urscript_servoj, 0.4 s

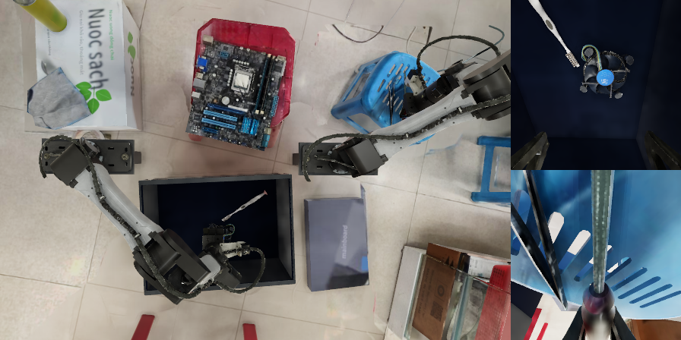R joints -57 143 70 -28 12 -56, 143 -589 300, -28 4 -96, 1 -100 -5, 22. L joints -135 170 98 -17 -4 -47, -284 10 182, 5 -6 -100, -100 -3 -5, 92. Camera -6 1 1354, -3 -11 -99, 1 -99 11
servoj([-0.9884, 2.5009, 1.2209, -0.4871, 0.2144, -0.9840]) # right
rq_move(195) # right
servoj([-2.3604, 2.9718, 1.7086, -0.3028, -0.0692, -0.8210]) # left
rq_move(3) # left

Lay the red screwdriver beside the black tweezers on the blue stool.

servoj([-0.9805, 2.5354, 1.2365, -0.4149, 0.1993, -0.9664]) # right
rq_move(255) # right
servoj([-2.3907, 3.2542, 1.9674, -0.2056, -0.1095, -0.8626]) # left
rq_move(1) # left
